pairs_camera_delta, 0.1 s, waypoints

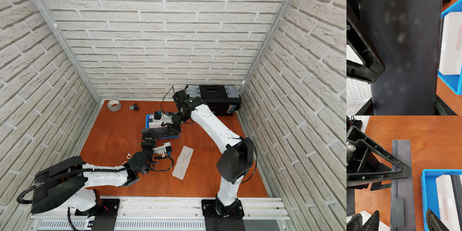R -50 75 670, -68 52 52, -12 -77 62, 60. L -108 98 682, 13 -77 62, -1 63 78, 68. Camera 800, 1 -63 -78

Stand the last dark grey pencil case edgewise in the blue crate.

R: position x=+0 y=-1 z=-3 rotation rx=+1.2 ry=-0.5 rz=+0.7 grip=+1 | L: position x=+0 y=+0 z=-2 rotation rx=+0.1 ry=+0.4 rz=-0.1 grip=-41
